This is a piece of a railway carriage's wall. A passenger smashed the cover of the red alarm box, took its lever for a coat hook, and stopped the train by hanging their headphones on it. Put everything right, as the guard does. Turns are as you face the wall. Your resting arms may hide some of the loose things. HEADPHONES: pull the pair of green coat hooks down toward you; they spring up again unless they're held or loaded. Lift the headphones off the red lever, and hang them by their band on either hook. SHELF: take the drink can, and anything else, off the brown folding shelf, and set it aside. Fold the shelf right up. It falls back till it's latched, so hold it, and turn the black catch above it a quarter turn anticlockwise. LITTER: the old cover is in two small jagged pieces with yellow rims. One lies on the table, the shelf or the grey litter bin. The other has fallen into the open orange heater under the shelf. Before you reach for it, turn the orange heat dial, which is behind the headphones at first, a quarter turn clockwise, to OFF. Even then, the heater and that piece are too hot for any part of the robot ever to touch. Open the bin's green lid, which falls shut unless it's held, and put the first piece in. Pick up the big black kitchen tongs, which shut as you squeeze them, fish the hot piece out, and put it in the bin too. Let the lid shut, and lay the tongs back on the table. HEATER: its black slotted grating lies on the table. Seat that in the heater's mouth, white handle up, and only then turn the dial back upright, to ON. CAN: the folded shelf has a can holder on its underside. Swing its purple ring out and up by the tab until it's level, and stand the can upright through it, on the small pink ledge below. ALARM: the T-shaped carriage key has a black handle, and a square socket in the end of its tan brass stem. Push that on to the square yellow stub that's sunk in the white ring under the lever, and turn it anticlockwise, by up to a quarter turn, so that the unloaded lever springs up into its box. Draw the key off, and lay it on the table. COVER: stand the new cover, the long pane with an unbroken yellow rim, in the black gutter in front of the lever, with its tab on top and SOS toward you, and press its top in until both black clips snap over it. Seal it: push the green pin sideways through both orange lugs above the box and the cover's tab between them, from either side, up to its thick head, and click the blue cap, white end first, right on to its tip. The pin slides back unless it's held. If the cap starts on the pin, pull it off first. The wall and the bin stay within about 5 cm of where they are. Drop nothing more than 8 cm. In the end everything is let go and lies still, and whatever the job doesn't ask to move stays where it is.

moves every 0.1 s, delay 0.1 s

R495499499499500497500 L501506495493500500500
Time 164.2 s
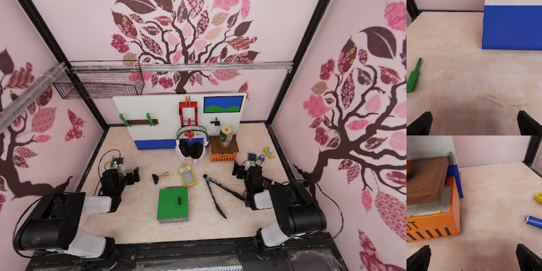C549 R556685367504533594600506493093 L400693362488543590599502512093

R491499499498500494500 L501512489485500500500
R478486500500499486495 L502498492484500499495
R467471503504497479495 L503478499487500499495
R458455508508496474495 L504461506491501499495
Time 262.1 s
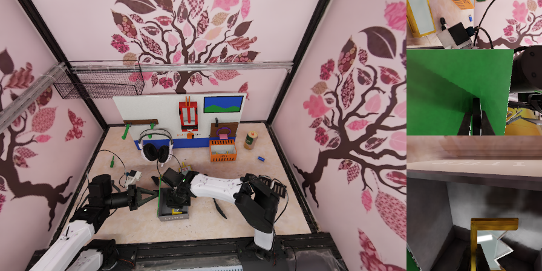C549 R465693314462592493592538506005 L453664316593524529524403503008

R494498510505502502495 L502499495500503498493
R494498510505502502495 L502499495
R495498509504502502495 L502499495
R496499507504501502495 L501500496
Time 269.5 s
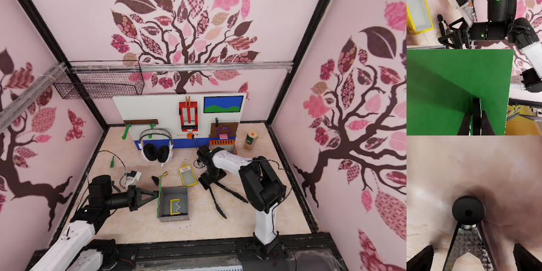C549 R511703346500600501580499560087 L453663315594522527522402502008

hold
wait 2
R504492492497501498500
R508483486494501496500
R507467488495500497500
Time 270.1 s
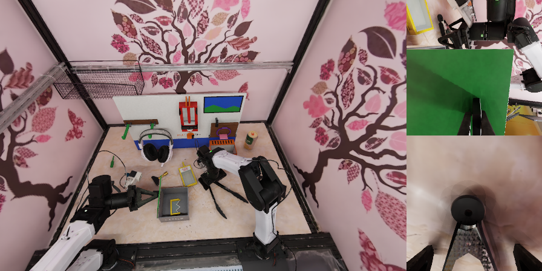C549 R512703345502600499581499559087 L453663315594522527522402502008

R502451495
R496450502504499502500
R494456503508499505500
R497470499506499504500
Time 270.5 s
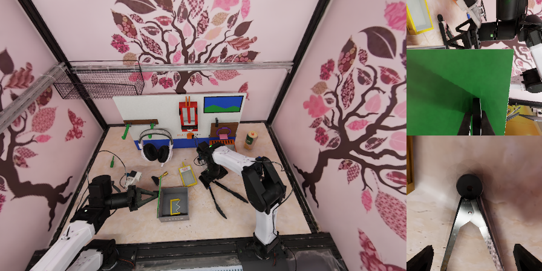C549 R512694344503600497581499559087 L453663315594522527522402502008

R498480500504500503500
R498487500
R498489500
R497489501503499501500
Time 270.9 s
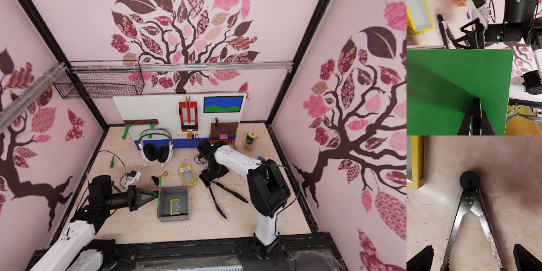C549 R512691343502600499581499559087 L453663315594522527522402502008

R497489501503499502500
R497489501503500502500
R497490502503500502500
R497493501
R498497501
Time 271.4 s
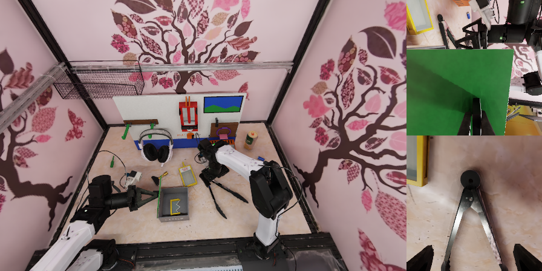C549 R512688343501600501581499559087 L453663315594522527522402502008

R498499501
R499499501
R499500501
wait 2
R496506505503499501500
R493512509505499503500
R493522507504499503500
R497530502
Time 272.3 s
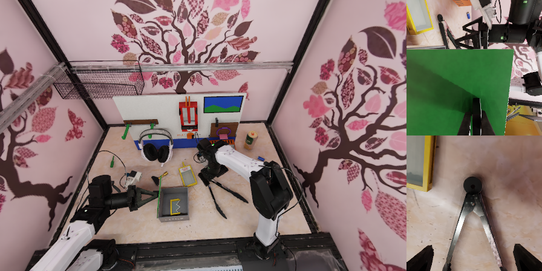C549 R511688345499600504581499559087 L453663315594522527522402502008

R499531499
R500529497
R500527497499500499500
R502526495498500498500
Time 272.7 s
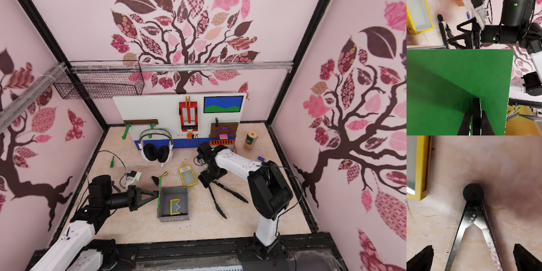C549 R510693345497600506580499559087 L453663315594522527522402502008

R502524495497500498500
R505524493496500497500
R506525492495500496500
R507524490494500496500
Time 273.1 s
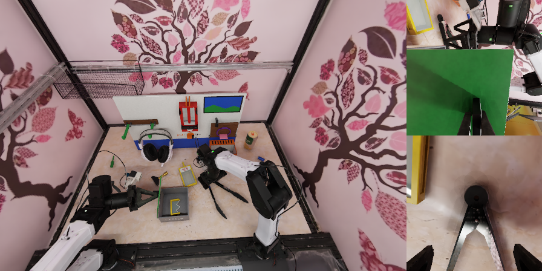C549 R510696344497600506580499560087 L453663315594522527522402502008

R508524490494500496500
R507521490495500496500
R506519492495500497500
R505518493496500497500
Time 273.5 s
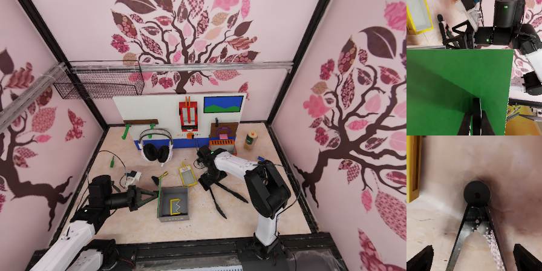C549 R511698343498600504580499560087 L453663315594522527522402502008

R505517494496500497500
R505517494496500497500
R506517493496500497500
R505514494497500497500
R503508496
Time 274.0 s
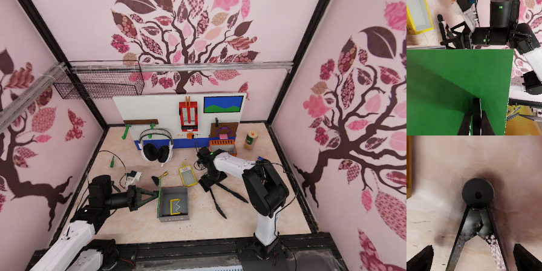C549 R512701342500600502580499560087 L453663315594522527522402502008

R501502500
hold
hold
hold
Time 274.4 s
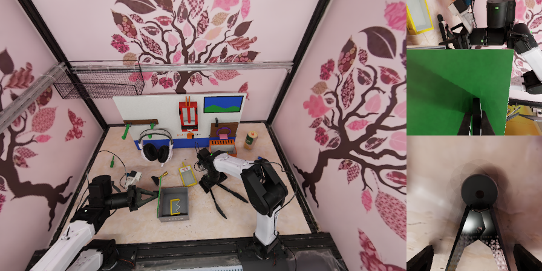C549 R512703341501600501580499560087 L453663315594522527522402502008

hold
R501500500500500500460
R501500500500500500460
R500500500500500500460
R500499500500500500460
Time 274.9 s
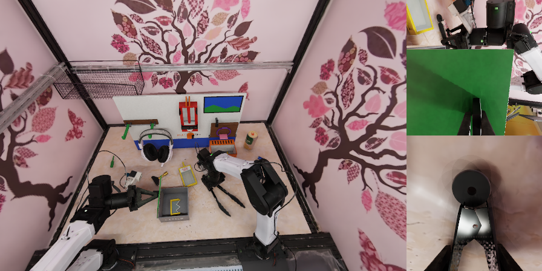C549 R512703341501600501580498560044 L453663315594522527522402502008

R500500500500500501460
R500500500499500501473
R500499500500500501474
R500499500500500500474
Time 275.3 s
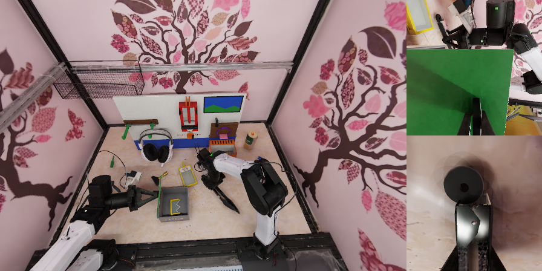C549 R512703341501600501580498560027 L453663315594522527522402502008

R505491492496500498490
R510482484492500496490
R504462493497500498490
R497443504502500502490
R491427523516502507490
R492420532526503510490
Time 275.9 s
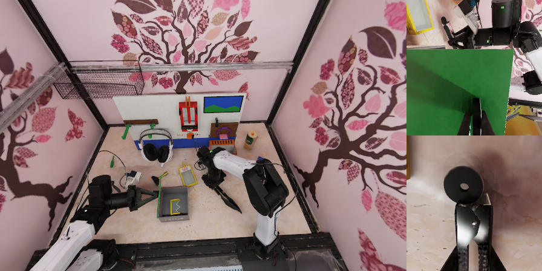C549 R513698340504600497580499560027 L453663315594522527522402502008

R496424537535506512490
R498429544542509513490
R500434547545510514490
R502437546546511514490
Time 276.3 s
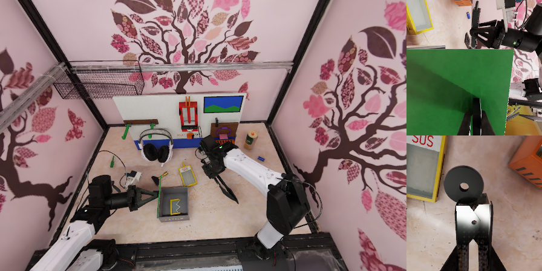C549 R511675349491595529583492555027 L453663315594522527522402502008

R503434547547512514490
R503427548548513515490
R504422547550513516490
R506418545550513517490
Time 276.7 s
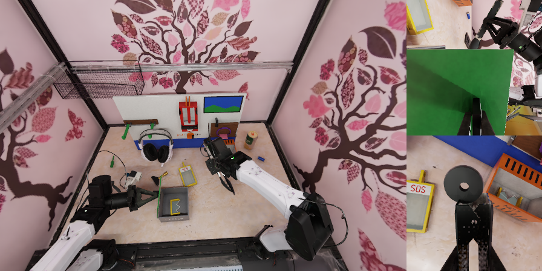C549 R513664357485578561588483544027 L453663315594522527522402502008

R508418540549513517490
R508416537548512517490
R510416533547512516490
R512416530546512515490
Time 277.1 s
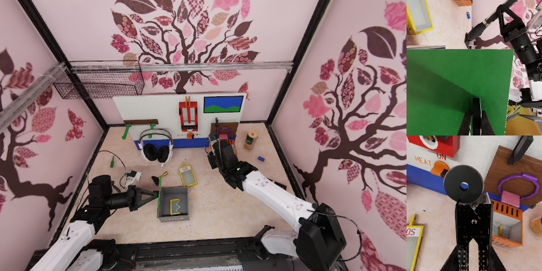C549 R514653364484551585594480529027 L453663315594522527522402502008

R513416526545511515490
R515415522544511515490
R515420519542510514490
R515427516539510513490
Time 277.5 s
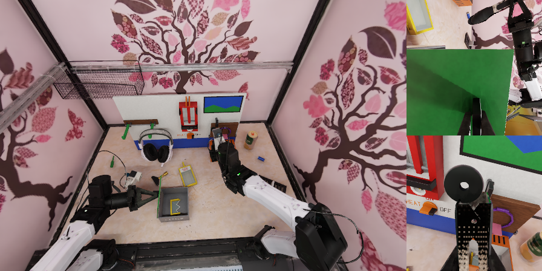C549 R516643371487523597597481517027 L453663315594522527522402503008

R512451515529509508490
R511468513520508504490
R509471508516506503490
R509469504514505504490
